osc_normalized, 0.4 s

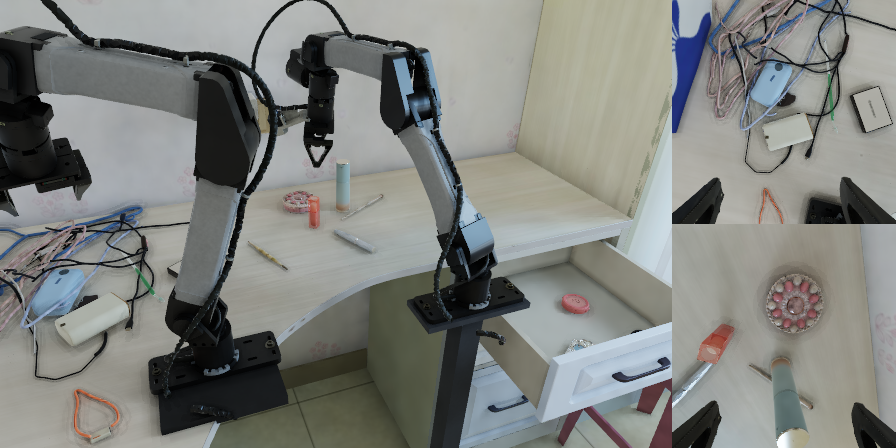R 437 -79 158, 15 4 -99, 94 -32 13, 91. L 147 426 263, 47 11 -87, 24 -97 1, 81. Camera -614 244 605, 82 -29 -50, -33 -94 0

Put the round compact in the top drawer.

[0.213, 0.115, -0.373, -0.018, 0.054, 0.038, -0.96, 0.000, 0.000, 0.000, 0.000, 0.000, 0.000, -0.76]
